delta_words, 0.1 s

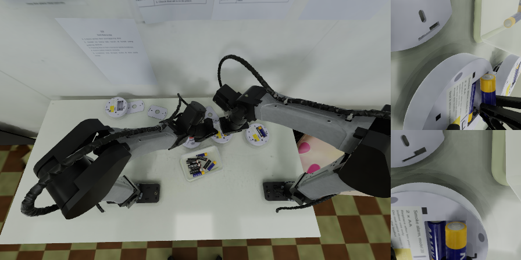R 149 572 204, -1 100 2, 98 0 22, 13. L 94 578 198, 75 64 15, 62 -76 18, 0. Camera 627, 1 94 34, 100 -1 0

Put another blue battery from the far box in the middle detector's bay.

R down 3 cw 1 close 13 L left 10 down 19 near 7 tipnear 3 ccw 1 tipleft 3
